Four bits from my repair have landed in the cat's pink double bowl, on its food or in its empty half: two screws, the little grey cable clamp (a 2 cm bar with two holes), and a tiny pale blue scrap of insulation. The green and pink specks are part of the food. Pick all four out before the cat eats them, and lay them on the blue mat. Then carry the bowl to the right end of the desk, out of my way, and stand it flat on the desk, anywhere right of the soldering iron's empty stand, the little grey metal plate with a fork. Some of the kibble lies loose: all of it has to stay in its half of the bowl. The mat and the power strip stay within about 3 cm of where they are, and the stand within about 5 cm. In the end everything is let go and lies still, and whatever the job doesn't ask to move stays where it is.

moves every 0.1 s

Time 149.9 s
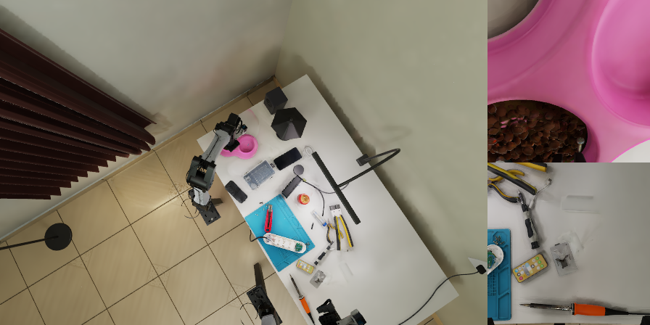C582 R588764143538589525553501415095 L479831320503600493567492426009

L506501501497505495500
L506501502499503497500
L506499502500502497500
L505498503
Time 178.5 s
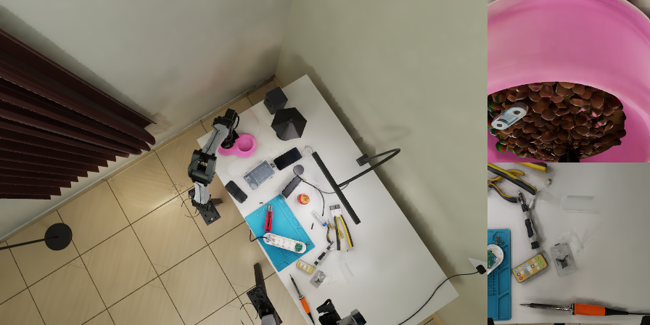C582 R588764143538589525553501415095 L478833323508598483584503555002

L500486503
L500487501
L500487499
L500489496
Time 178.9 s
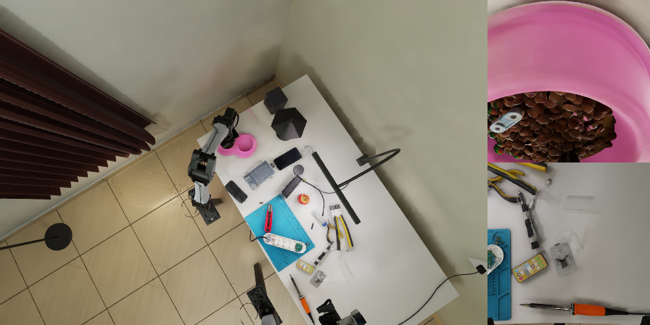C582 R588764143538589525553501415095 L478832324508598484583502555002

L500489496
L500489496
L500489496
L501489497
L501490498
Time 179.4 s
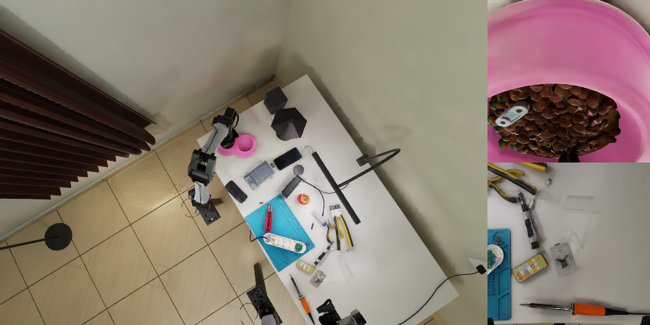C582 R588764143538589525553501415095 L478832324508598483583503555002

L501491499
L501493500
L502494500
L502495501
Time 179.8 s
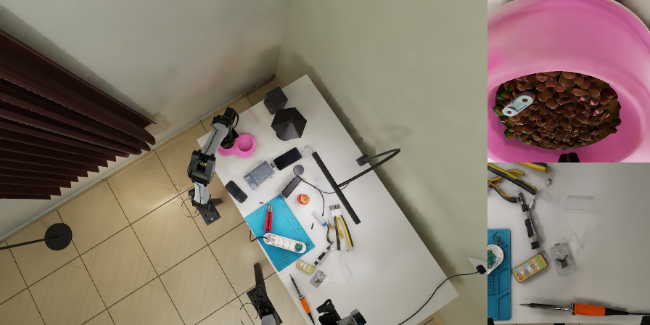C582 R588764143538589525553501415095 L478830323508598483584503555002

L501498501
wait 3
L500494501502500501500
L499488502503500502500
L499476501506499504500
